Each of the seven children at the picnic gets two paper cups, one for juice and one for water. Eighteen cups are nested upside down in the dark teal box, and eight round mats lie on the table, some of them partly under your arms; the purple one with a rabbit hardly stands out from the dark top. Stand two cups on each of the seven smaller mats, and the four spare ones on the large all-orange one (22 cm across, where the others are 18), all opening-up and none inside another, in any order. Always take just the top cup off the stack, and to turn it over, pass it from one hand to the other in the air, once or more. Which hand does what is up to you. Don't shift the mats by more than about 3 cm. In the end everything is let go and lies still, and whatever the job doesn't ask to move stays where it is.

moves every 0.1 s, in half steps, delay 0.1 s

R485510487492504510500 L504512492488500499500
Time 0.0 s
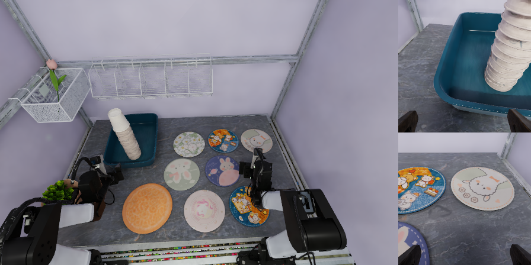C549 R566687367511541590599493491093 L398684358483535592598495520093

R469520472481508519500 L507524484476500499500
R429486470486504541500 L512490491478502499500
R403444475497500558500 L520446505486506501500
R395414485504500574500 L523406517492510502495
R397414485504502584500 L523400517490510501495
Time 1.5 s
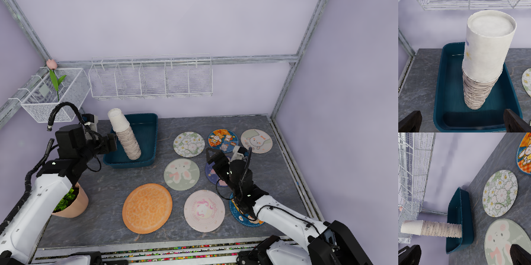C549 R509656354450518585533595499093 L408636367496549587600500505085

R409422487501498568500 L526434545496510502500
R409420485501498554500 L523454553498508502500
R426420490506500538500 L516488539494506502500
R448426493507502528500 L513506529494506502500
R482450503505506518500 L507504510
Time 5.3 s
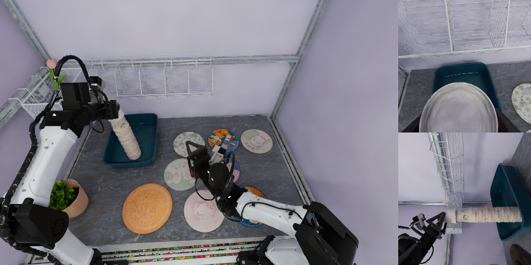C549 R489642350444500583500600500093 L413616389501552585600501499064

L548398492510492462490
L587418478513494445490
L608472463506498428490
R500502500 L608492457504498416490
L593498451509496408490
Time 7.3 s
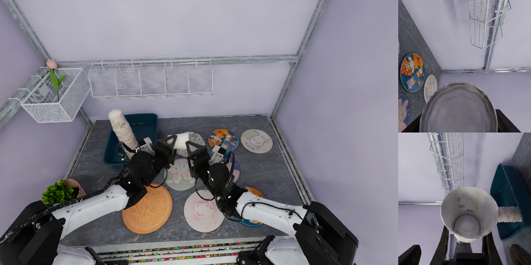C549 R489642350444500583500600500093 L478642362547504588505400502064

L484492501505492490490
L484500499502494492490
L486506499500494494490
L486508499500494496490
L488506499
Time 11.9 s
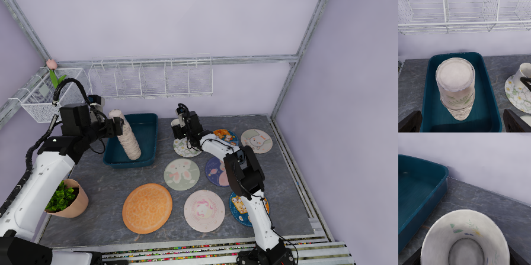C549 R475676412451548572584505554074 L415629376503551586600497499084

R510524503500504492490 L490488505502500506500
R510514503500504494490 L490478501504498504500
R510514503 L490478501506498502500
R508514500 L490478501506498502500
R508514500 L492478500
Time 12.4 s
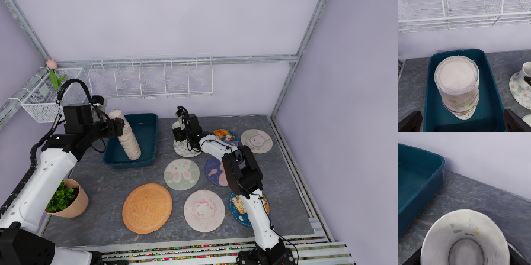C549 R475679412452550572584502554074 L415631377502552585600500498084

R508514500 L494478500
R506514500 L496482500
R504514498 L496488498
R502512498 L496494498
R500510498 L498494498
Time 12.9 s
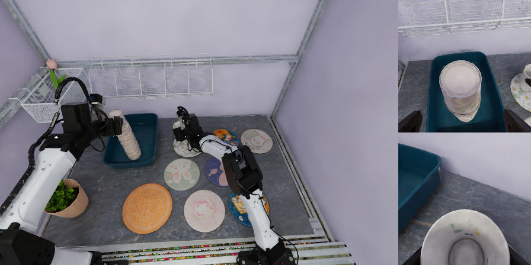C549 R476680412454551573585501553074 L414629377501551586600500498084

R500506498 L500494498
L500496498
L500496498
L500496498
L500496498
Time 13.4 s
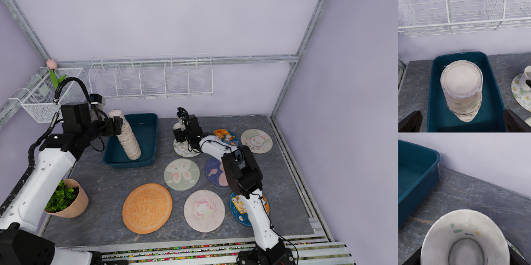C549 R476681412454552573585501553074 L414629377501551586600501498084

L500496498
hold
hold
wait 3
R496506504502500502490 L501508526
R494514506504500504490 L499514550504500500500
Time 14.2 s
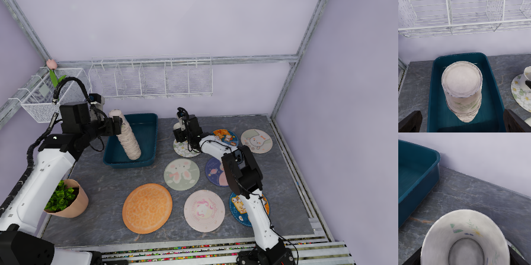C549 R476681412454551573585501553074 L414628377501550586600501498084

R494528504 L498530570
R496542502 L500548578498500500500
R496542500498500500490 L501548564
R496534500 L501534550
R496520500 L500516530500500500466
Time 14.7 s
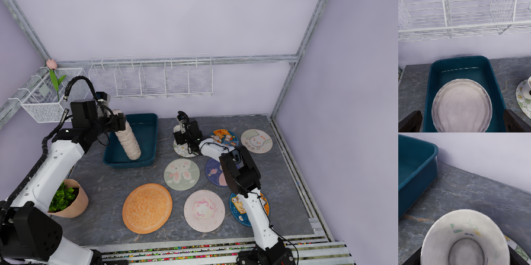C549 R476687412454551573585501553074 L413634387501551586600501499084

R496514500 L501508520500500500466
R498516498496500500515 L501508510498500500483
R502520494494500498515 L502512504496500500495
R503506490490500497511 L500514504494500500495
R503490486486500497500 L500512502492500500495
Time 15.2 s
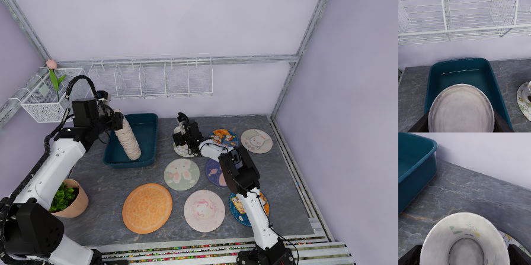C549 R476689412454551573585501553087 L413633389501550587600501499056

R493424478487498515500 L500506500490500499505
R481352475490498534500 L500500498490500499500
R484316451485500557500 L500494498488500499500
R492298427480500575500 L500492496484500499500
R503328404472500585500 L502484496482500501500
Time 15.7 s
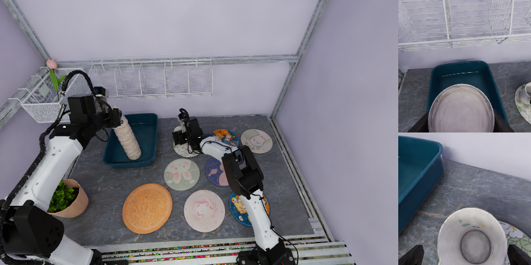C549 R476680407449553568585515551087 L413627388501549587600501499056

R509374398462500586500 L502484494478500501500
R509408398455498588506 L500474496480498497500
R509414398453498590506 L500464500480496493500
R509400398457498592500 L526446501491496480500
R509380400461498594500 L552432501500496468500
